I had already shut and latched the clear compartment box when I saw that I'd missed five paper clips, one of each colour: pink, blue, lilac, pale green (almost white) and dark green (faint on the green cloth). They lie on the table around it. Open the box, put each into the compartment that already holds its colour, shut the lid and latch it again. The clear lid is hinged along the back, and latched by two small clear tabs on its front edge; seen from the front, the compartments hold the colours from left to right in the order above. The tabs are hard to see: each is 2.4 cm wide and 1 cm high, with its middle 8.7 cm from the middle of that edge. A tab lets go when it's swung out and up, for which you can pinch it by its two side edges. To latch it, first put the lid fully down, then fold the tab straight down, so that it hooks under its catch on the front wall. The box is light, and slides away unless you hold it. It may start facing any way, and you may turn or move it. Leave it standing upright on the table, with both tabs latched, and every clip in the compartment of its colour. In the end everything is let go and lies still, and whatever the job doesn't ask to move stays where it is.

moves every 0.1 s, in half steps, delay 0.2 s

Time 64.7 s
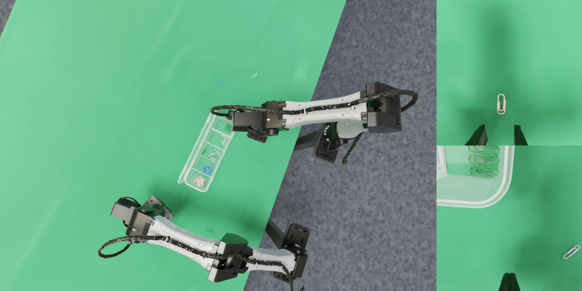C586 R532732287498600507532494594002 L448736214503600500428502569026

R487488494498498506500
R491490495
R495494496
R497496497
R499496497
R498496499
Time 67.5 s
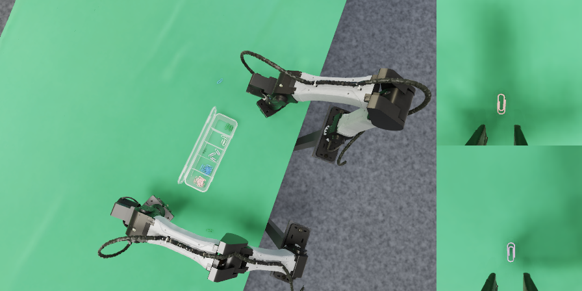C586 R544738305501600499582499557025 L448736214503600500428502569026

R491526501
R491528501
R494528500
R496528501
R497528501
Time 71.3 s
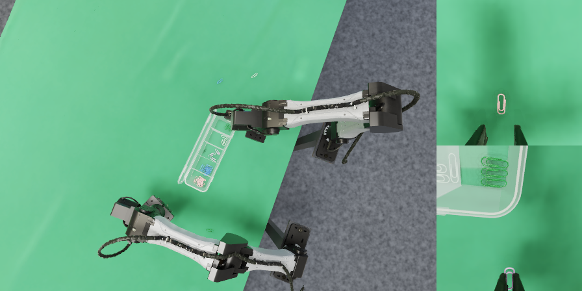C586 R528730284493600506524496597007 L448736214503600500428502569026

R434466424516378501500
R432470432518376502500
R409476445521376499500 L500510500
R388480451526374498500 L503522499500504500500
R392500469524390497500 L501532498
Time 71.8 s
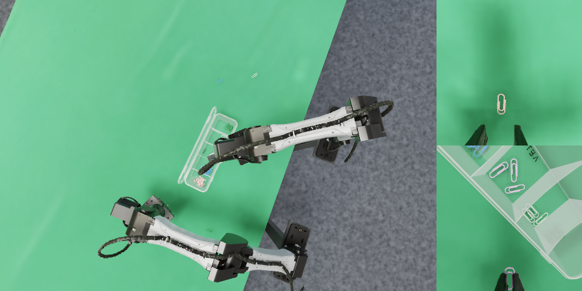C586 R514724270486599507459488591007 L448736214503600500428502569026

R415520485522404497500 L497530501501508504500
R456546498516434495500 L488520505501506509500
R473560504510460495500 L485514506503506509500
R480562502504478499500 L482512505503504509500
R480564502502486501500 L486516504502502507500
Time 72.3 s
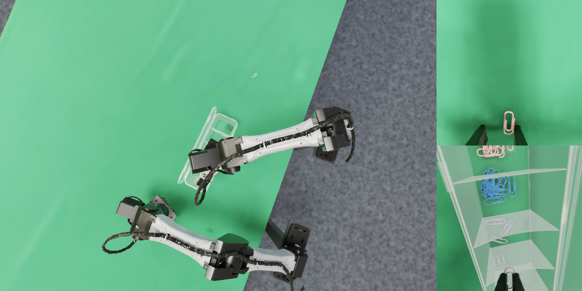C586 R494725264481598509415479549007 L450743213506600499429505570026

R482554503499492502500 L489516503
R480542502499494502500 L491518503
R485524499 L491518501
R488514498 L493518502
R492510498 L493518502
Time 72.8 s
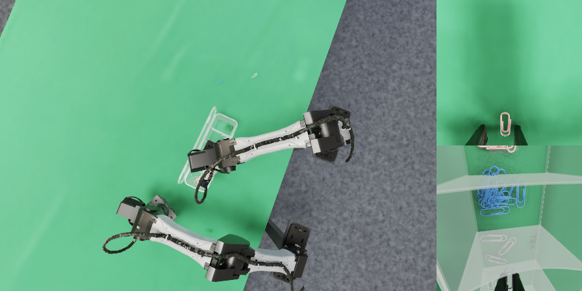C586 R492736265482598509411480541007 L449743214504600500429503571026

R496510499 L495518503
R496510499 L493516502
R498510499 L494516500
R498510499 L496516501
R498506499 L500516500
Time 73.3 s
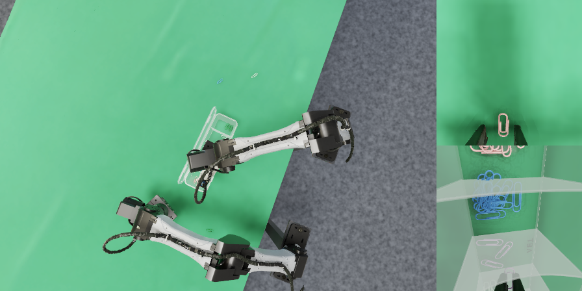C586 R491736265481598509411479540007 L449743214503600501429501571026

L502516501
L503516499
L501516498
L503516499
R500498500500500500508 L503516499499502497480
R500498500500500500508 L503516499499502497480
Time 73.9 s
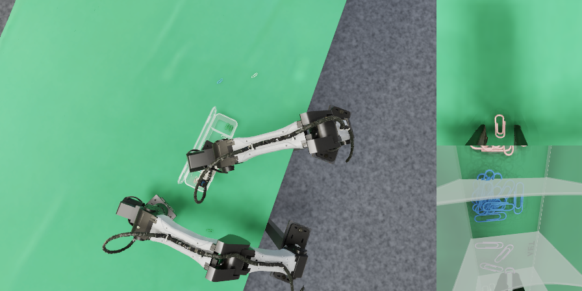C586 R491738265481598509410479539007 L448743214502600501430501571026

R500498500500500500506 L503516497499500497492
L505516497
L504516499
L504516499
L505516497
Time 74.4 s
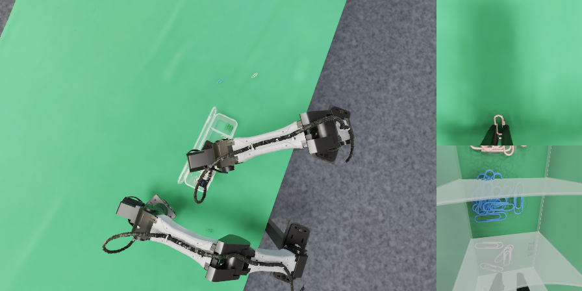C586 R491738265481598509410479539014 L448743214501600501430500571007

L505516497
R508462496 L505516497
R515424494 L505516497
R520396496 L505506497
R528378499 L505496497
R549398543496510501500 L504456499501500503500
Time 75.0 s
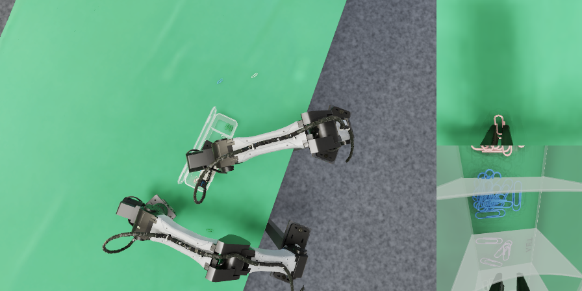C586 R491736265482598509410480539014 L448743214501600501430500571007

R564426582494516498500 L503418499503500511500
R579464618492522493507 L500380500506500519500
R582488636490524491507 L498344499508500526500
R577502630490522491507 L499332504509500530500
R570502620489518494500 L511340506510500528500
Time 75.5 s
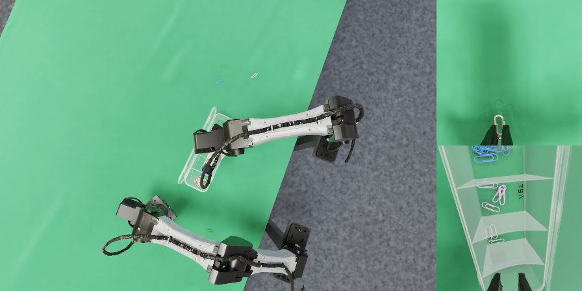C586 R499722279484598509414482548019 L448737214497600502430496571007

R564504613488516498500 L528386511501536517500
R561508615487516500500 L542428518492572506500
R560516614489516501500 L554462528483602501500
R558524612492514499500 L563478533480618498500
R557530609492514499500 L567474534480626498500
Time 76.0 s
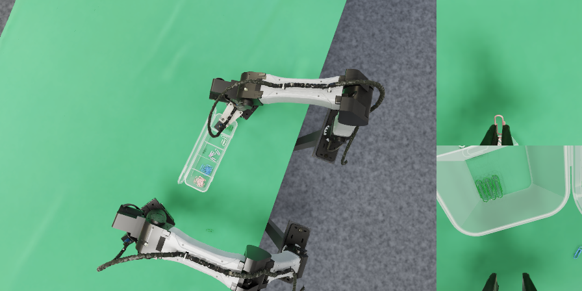C586 R514726305494600506423491563023 L448716216483598507440484578007

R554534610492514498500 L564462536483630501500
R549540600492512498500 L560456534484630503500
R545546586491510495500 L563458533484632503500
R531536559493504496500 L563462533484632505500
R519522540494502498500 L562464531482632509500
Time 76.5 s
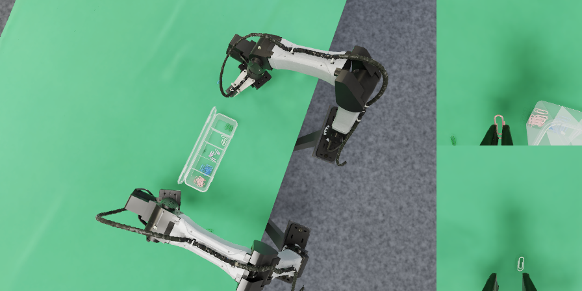C586 R528734334498600503436497577023 L459718224492600505517497598007

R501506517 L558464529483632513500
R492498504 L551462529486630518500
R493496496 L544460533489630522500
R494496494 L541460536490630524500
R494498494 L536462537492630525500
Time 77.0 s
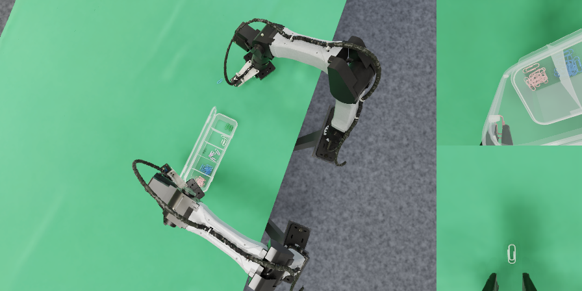C586 R532738341501600501438500579023 L473718231494600500583505555007

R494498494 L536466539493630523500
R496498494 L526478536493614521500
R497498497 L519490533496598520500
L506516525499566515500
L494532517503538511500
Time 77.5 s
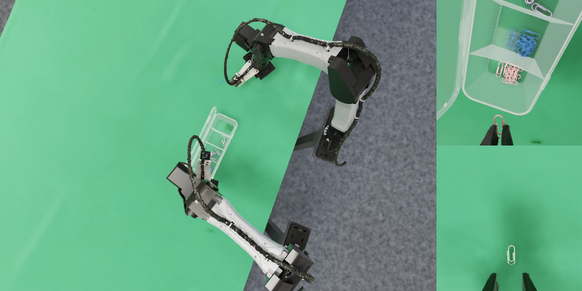C586 R532738341500600501438500578023 L481717237487599502598513488007

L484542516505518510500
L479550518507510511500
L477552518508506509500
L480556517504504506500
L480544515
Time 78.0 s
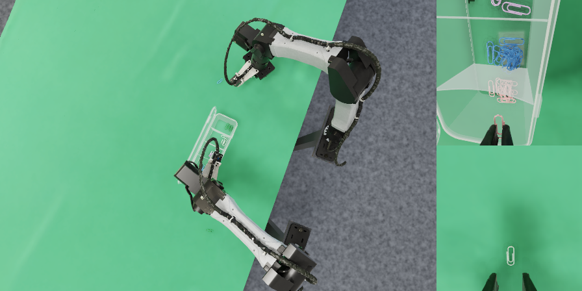C586 R531738341500600500438500578023 L483727238484599504591516462007

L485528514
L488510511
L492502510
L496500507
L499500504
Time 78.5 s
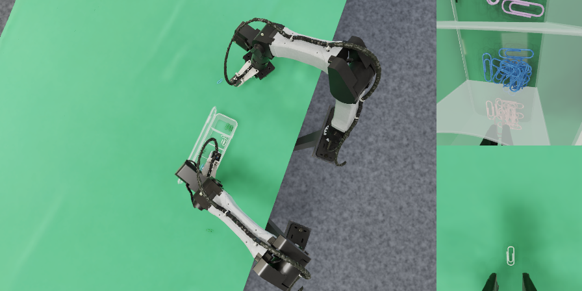C586 R531738341500600500438500578023 L481736240482598505590519460007

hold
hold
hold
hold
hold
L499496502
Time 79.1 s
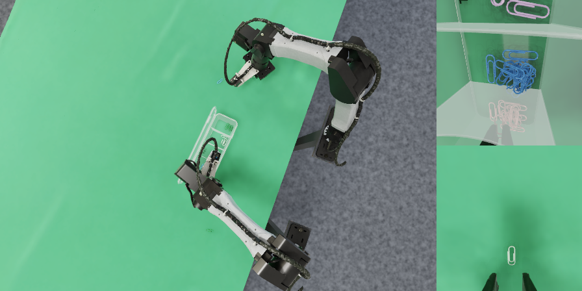C586 R531738341500600500438500578023 L480736240481598506590520460007

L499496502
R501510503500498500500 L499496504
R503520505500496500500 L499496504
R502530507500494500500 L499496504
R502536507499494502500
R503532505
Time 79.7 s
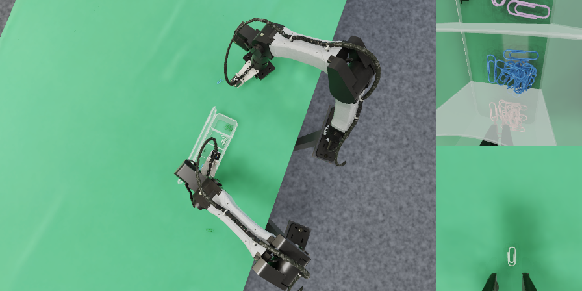C586 R531738341500600500437500577023 L480736240481598506590519460007

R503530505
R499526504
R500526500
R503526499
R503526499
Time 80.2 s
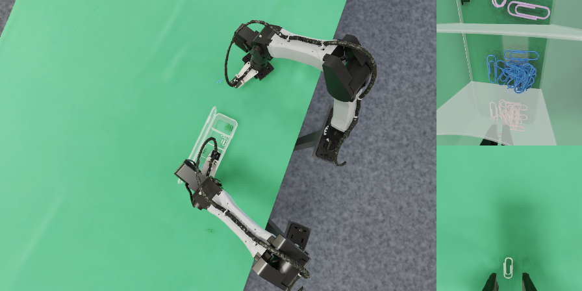C586 R531742342500600500435500576023 L480736240482598506590519460007

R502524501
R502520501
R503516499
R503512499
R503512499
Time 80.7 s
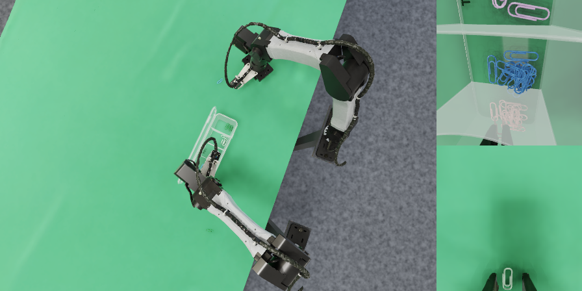C586 R531745342500600500435500576023 L480736240482598506590519460007

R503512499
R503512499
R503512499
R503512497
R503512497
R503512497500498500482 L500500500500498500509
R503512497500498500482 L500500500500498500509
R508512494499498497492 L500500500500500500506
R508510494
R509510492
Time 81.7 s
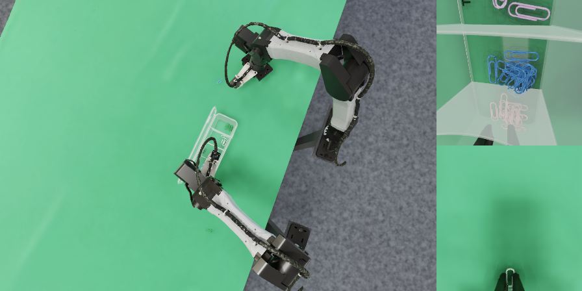C586 R530745343498600501435498576007 L480736240482598506590519460015

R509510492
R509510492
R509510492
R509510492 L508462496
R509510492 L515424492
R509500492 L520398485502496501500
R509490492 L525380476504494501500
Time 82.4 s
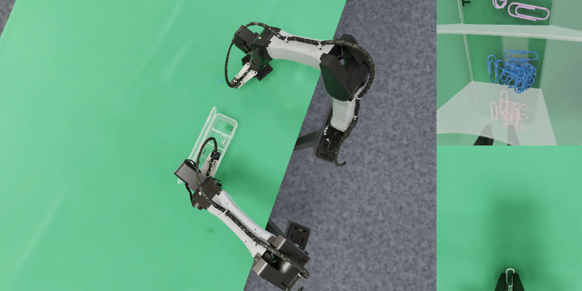C586 R530745343498600501435498576007 L481735240482598506590518460015

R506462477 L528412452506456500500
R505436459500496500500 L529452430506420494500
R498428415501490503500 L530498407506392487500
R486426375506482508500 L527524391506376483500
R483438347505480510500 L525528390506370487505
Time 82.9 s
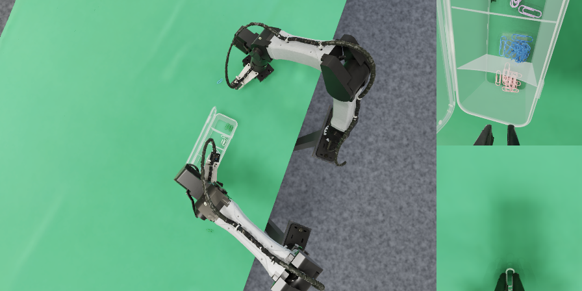C586 R531743340500600500434500575007 L483721236482598506596519478015

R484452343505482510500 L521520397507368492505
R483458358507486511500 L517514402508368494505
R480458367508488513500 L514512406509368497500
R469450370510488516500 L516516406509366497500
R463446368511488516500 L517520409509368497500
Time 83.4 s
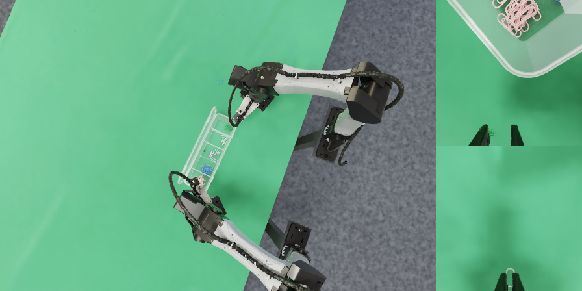C586 R528734310495600501421496561007 L488729215494600496585507553021

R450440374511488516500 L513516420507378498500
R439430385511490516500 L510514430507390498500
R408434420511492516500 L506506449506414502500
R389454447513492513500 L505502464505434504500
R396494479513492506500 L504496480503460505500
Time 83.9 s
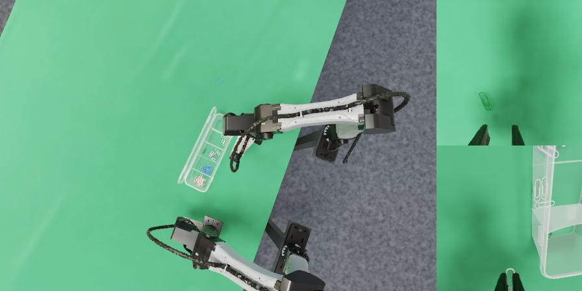C586 R517725282486599504412486546007 L491735198504600497526502597022

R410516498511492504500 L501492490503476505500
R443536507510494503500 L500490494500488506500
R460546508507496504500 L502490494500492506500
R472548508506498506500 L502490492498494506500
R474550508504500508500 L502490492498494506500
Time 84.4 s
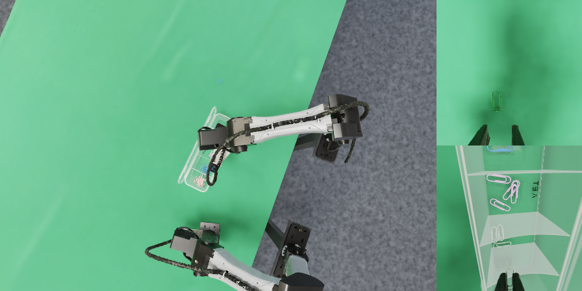C586 R500728277484598507410483540007 L491736195505600500506500600022

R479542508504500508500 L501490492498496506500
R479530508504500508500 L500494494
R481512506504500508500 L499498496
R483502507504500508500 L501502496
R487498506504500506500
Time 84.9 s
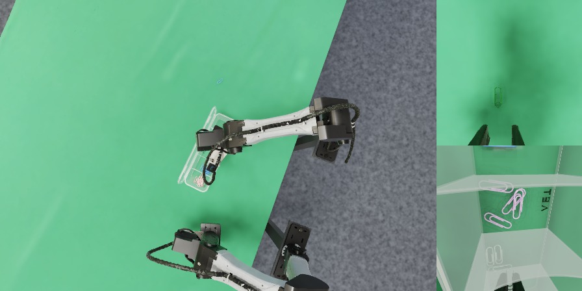C586 R498737277484598507410482539007 L491735195502600501503499600022

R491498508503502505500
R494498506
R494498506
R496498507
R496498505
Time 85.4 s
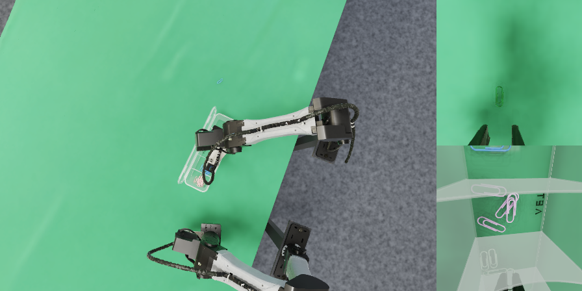C586 R497737277482598507410481539007 L491735194502600500503500600022

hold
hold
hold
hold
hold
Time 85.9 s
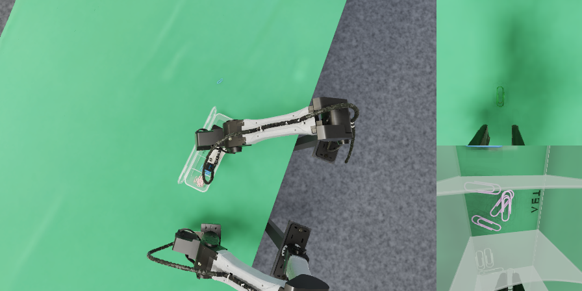C586 R496737278481598509410479539007 L491735194502600499503500600022

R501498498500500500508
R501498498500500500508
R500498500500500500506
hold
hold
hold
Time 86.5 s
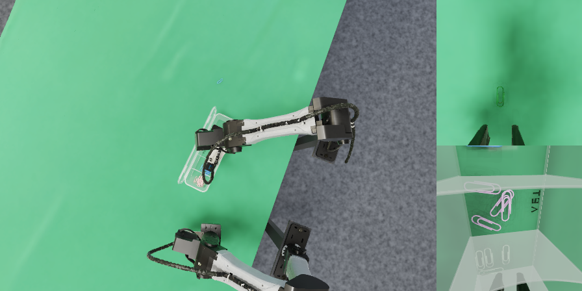C586 R496737278481598509410479539014 L491735194502600499503500600022

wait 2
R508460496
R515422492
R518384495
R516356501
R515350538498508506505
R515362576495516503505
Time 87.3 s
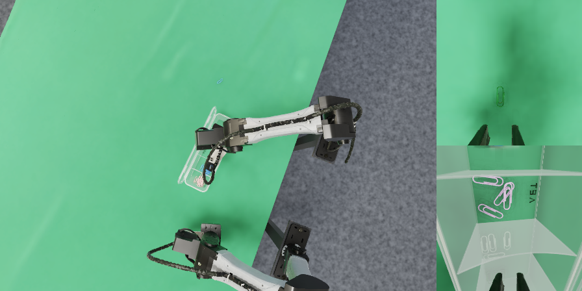C586 R498732278483598509410481539014 L491735194502600499503500600022

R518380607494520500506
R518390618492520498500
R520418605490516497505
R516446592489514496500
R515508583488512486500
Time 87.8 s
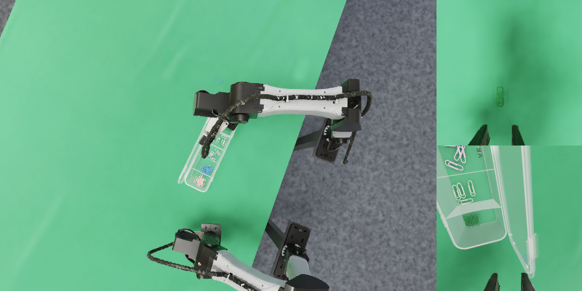C586 R496706294477597510418475551021 L491735194502600499503500600022

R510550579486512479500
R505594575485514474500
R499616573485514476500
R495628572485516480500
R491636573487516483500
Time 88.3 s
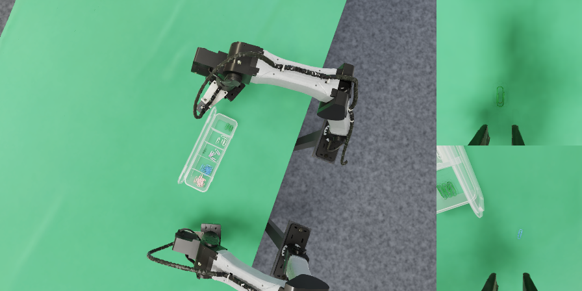C586 R498707317485599508425484565024 L491735194502600499503500600022

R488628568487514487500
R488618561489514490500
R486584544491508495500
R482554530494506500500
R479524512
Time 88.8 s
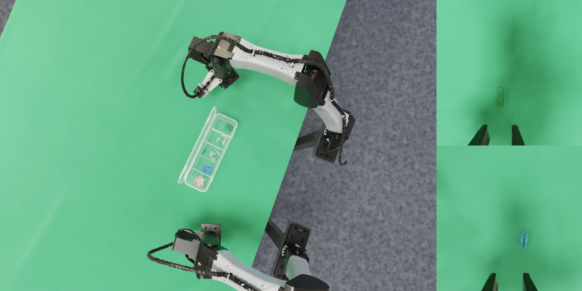C586 R500732332501600502433499575024 L491735194502600499503500600022

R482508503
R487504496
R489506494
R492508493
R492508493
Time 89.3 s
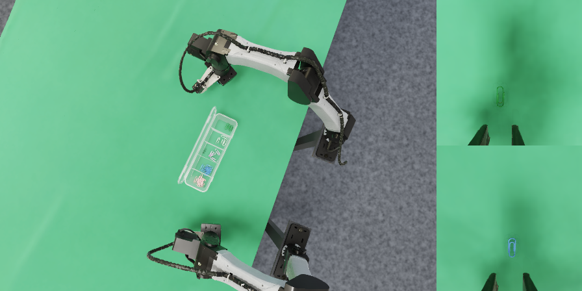C586 R499736336500600502435499576024 L491735194502600499503500600022

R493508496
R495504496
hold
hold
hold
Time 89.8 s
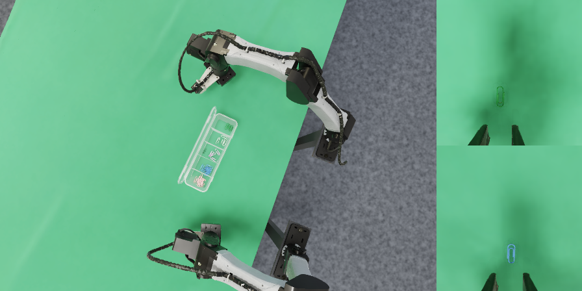C586 R498737335500600500435500576024 L491735194502600499503500600022

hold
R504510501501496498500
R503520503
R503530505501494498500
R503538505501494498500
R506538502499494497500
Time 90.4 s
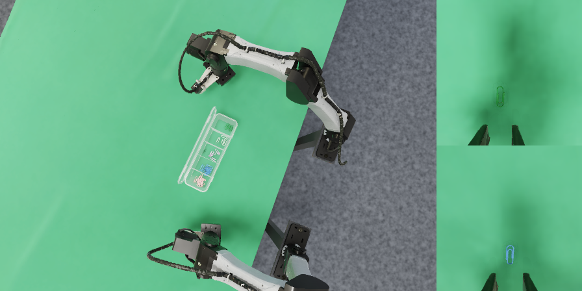C586 R497737335499600500434499575024 L491735194502600499503500600022

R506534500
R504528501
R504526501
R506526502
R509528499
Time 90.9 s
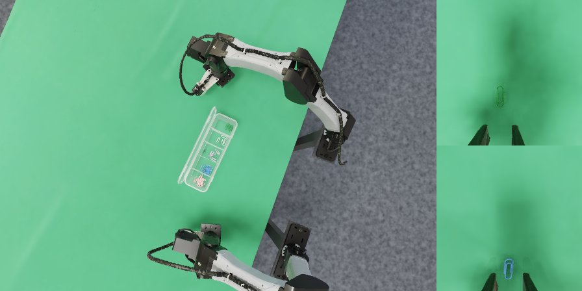C586 R497742335499600500432499573024 L491735194502600499503500600022

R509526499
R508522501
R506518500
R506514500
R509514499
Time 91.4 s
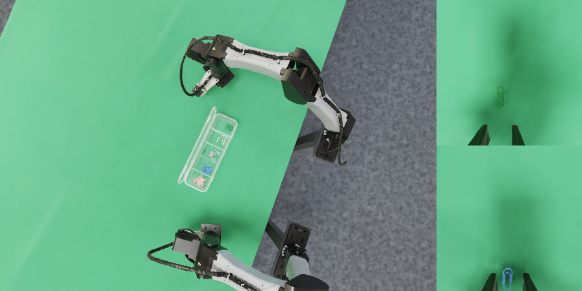C586 R497744335498600500432499573024 L491735194502600499503500600022

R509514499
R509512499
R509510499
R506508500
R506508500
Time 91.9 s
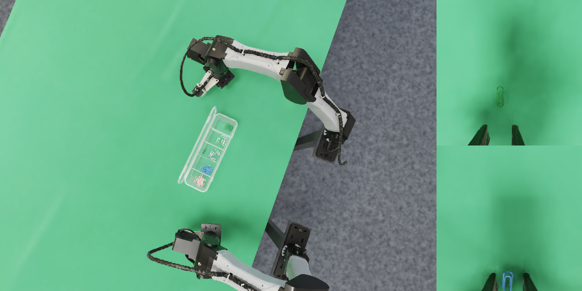C586 R497745335499600500432499573024 L491735194502600499503500600022

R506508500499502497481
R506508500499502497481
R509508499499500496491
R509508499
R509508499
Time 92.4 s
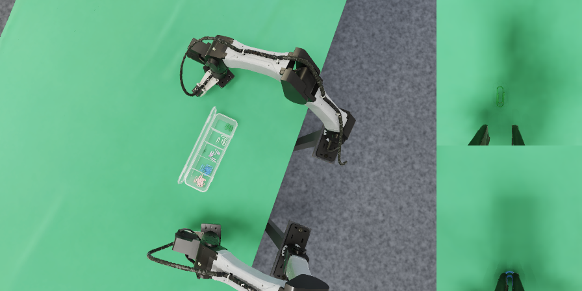C586 R497745336498600500432499573007 L491735194502600499503500600022

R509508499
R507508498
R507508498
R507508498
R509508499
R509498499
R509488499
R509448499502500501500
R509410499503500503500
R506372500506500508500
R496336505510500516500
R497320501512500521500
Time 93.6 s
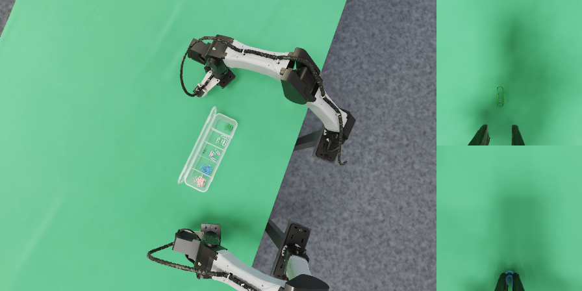C586 R498744335501600499432501573007 L491735194502600499503500600022

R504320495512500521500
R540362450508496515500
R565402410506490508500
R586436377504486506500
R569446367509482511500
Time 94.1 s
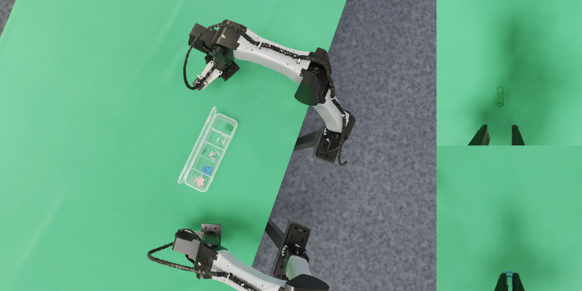C586 R498723335493600503432494573007 L491735194502600499503500600022

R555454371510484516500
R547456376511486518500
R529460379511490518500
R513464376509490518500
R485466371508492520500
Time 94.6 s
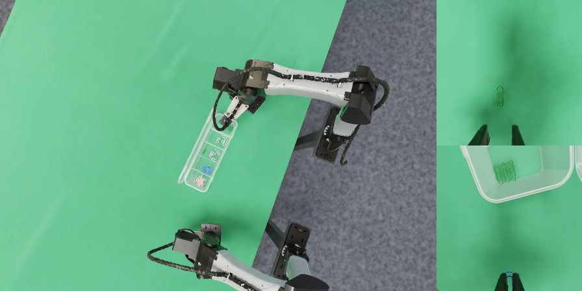C586 R520718304499600501421498562007 L491735194502600499503500600022

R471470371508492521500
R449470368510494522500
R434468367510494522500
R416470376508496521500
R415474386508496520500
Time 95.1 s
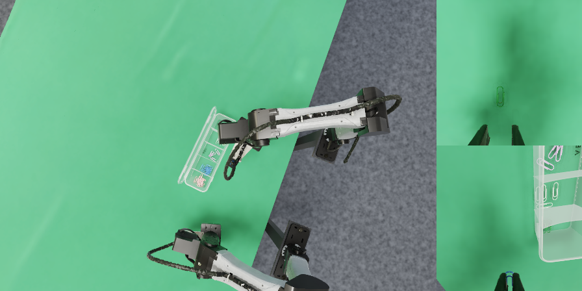C586 R518717276494600504414492550007 L491735194502600499503500600022

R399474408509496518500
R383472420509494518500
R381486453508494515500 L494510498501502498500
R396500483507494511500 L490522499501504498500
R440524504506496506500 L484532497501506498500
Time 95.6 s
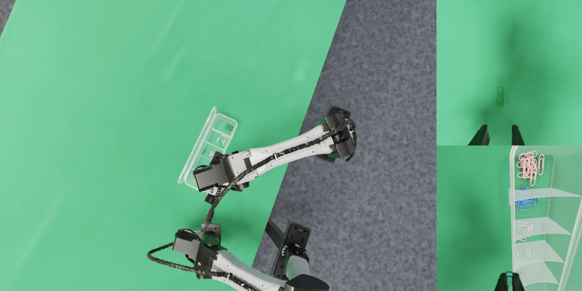C586 R500717254485599506411484543007 L491735194502600499503500600022

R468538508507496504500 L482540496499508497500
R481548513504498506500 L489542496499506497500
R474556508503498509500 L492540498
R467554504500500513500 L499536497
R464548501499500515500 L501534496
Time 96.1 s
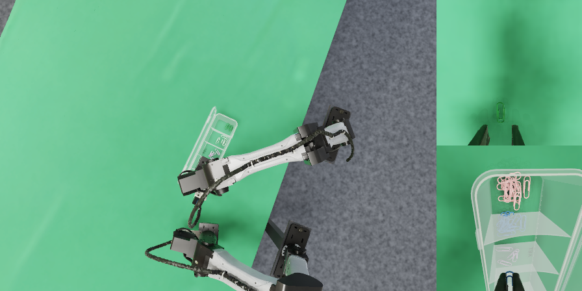C586 R489726252487599509410484540007 L489738194502600500505500600022

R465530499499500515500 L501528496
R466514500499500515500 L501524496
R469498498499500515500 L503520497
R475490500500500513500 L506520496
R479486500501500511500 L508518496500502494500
